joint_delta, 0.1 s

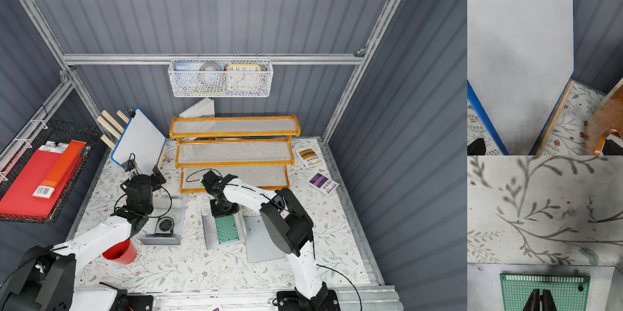R joints 42 121 88 -51 2 31, 315 -27 28, 9 5 -99, 20 -98 -3, 4. L joints -18 80 38 23 -34 -24, 407 269 191, 92 29 -28, 35 -91 21, 92. Camera -79 -46 880, 63 -3 -77, -3 -100 1

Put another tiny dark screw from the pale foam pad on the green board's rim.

R501500492501513504496
